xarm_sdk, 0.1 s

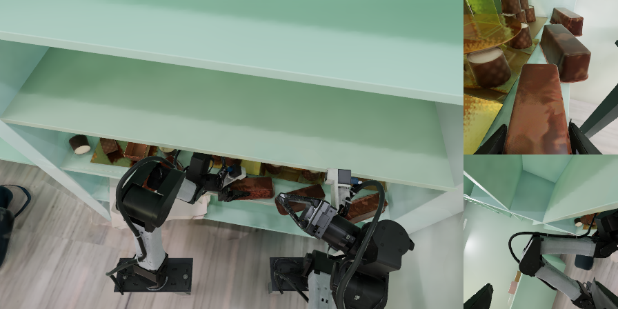R 108 -95 379, 56 83 0, 28 -19 -94, 91. L 277 -41 40, 4 -94 -34, -100 -5 3, 56. Camera -84 20 917, 48 -2 -88, 0 -100 2
right.set_servo_cartesian([107.7, -94.9, 378.8, -89.7, -19.9, -34.2])
right.set_gripper_position(847)
left.set_servo_cartesian([277.2, -41.1, 40.4, 175.5, -70.3, -82.7])
left.set_gripper_position(515)

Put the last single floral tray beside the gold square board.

right.set_servo_cartesian([107.9, -94.9, 378.7, -89.7, -19.9, -34.1])
right.set_gripper_position(849)
left.set_servo_cartesian([278.2, -41.1, 39.6, 175.8, -69.9, -82.8])
left.set_gripper_position(686)
